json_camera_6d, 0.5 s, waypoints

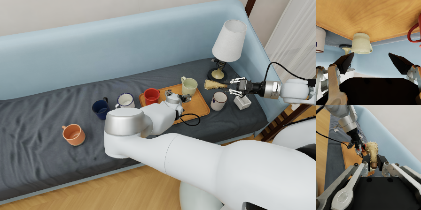R 286 -91 901, -88 -12 45, 14 -99 0, 21. L 123 -72 1086, 24 -33 91, -96 -24 16, 97. Camera 974, 0 -55 -84
{"right": {"position": [0.286, -0.091, 0.901], "rotation": [-0.449, -0.061, -0.892, 0.138, -0.990, -0.002], "gripper": 0.021}, "left": {"position": [0.123, -0.072, 1.086], "rotation": [-0.167, 0.913, 0.372, -0.957, -0.241, 0.161], "gripper": 0.097}}

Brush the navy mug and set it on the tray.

{"right": {"position": [0.286, -0.091, 0.902], "rotation": [-0.449, -0.060, -0.892, 0.139, -0.990, -0.004], "gripper": 0.000}, "left": {"position": [-0.063, -0.020, 1.026], "rotation": [0.006, 0.957, 0.289, -0.999, -0.006, 0.042], "gripper": 0.098}}
